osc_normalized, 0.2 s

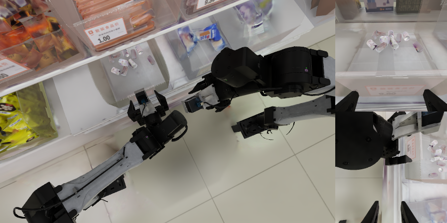R 170 -75 161, 23 54 -81, 95 5 31, 32. L 260 75 57, 93 3 -37, 4 -100 0, 94. Camera 69 53 625, 19 -7 -98, -37 -93 0

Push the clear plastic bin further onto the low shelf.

[0.000, 0.000, 0.000, 0.000, 0.000, 0.000, 0.31, -0.002, -0.005, -0.005, -0.004, -0.002, 0.001, -1.00]
